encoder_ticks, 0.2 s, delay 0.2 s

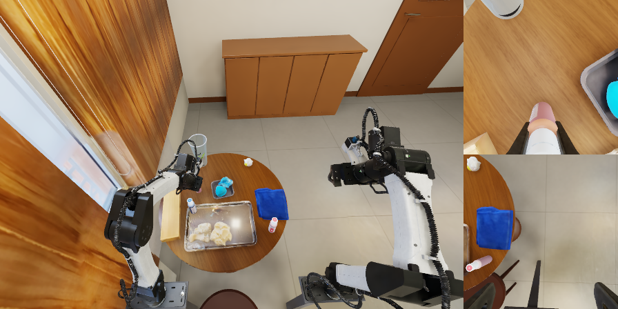R joints -12 77 97 -84 -7 -12, 272 -351 311, 46 2 -89, 3 -100 -1, 94. L joints -13 107 71 -26 4 7, 431 200 69, 44 -17 -88, -36 -93 0, 23. Camera -100 26 871, 66 0 -75, -3 -100 -3
1906,2919,3155,1089,1970,1907,94,1902,3269,2856,1755,2089,2128,23

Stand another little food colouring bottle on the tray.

1906,2919,3155,1089,1970,1907,94,1880,3225,2917,1652,2074,2097,17
